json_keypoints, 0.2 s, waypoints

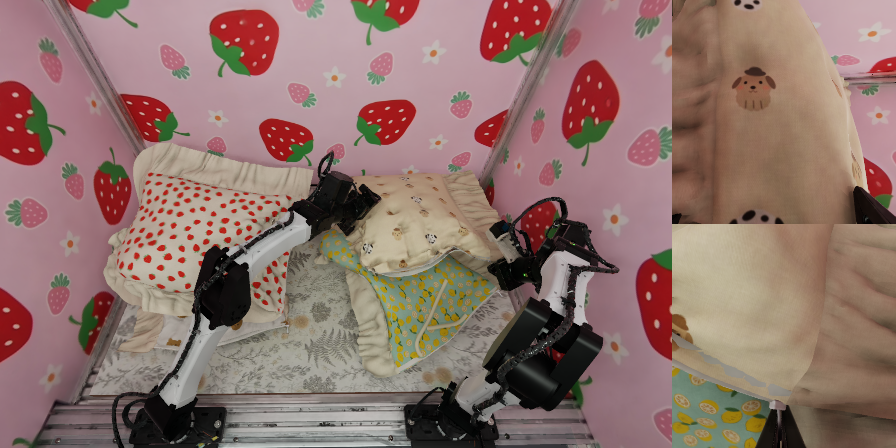R 307 -443 165, 52 25 -82, 42 -91 -1, 3. L 497 -141 177, 54 -64 -54, 17 -55 82, 93. Camera -123 -48 876, 63 0 -78, -1 -100 0
{"right": {"points": [243.9, -472.7, 262.5, 301.6, -432.2, 164.7, 311.5, -453.4, 164.6]}, "left": {"points": [432.9, -63.6, 242.7, 507.2, -172.0, 223.7, 487.8, -109.6, 130.9]}}

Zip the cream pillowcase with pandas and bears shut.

{"right": {"points": [243.3, -473.9, 262.7, 301.6, -435.6, 164.5, 310.0, -453.8, 164.5]}, "left": {"points": [432.2, -64.3, 245.4, 505.7, -173.0, 225.1, 486.0, -109.5, 132.8]}}
